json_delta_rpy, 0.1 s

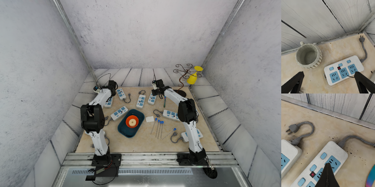R 585 -86 88, 60 21 -77, 34 -94 1, 0. L 454 416 164, 27 71 -65, 95 -32 5, 95. Camera -55 60 801, 66 0 -75, -1 -100 0

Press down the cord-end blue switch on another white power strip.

{"right": {"position": {"x": -0.5, "y": -0.2, "z": 0.3}}, "left": {"position": {"x": 0.0, "y": 0.3, "z": 0.1}}}
